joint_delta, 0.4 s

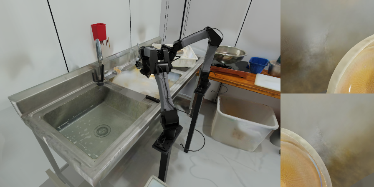R joints 25 86 61 -42 4 74, 312 -172 171, 36 11 -93, -70 -62 -34, 46. L joints -41 132 121 -61 14 -35, 372 -61 168, 8 -37 -93, -16 -92 35, 6. Camera -193 848 707, 48 -68 -55, -82 -58 0

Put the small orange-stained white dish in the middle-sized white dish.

R500500500500500500481 L498490495507495500494
